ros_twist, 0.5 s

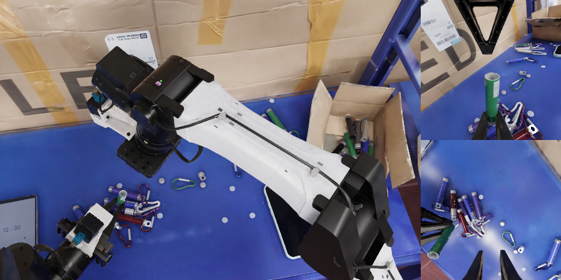R 368 114 134, 13 24 -96, 73 -68 -7, 21. L 317 182 76, 72 -68 -13, -68 -67 -29, 12. Camera 56 65 748, 47 -9 -88, -20 -98 0

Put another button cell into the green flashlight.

right_twist: {linear: {x: 0.009, y: -0.018, z: -0.133}, angular: {x: -0.07, y: -0.04, z: -0.05}}
right_gripper: {position: 0.021}
left_twist: {linear: {x: 0.000, y: 0.000, z: 0.000}, angular: {x: 0.00, y: 0.01, z: 0.01}}
left_gripper: {position: 0.000}
